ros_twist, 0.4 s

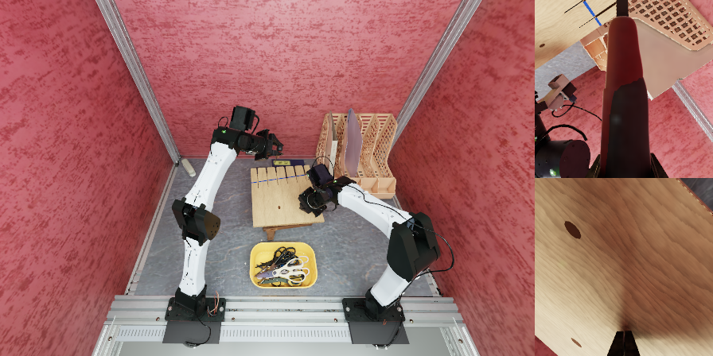R 339 -79 134, 24 36 -90, -67 -61 -42, 0. L 456 14 340, 29 -80 -52, 84 -4 53, 31. Camera -121 62 885, 63 0 -77, 0 -100 0

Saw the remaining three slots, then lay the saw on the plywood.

right_twist: {linear: {x: 0.000, y: -0.001, z: 0.000}, angular: {x: -0.02, y: -0.01, z: 0.00}}
right_gripper: {position: 0.000}
left_twist: {linear: {x: -0.094, y: -0.009, z: 0.071}, angular: {x: -0.01, y: 0.04, z: -0.01}}
left_gripper: {position: 0.000}
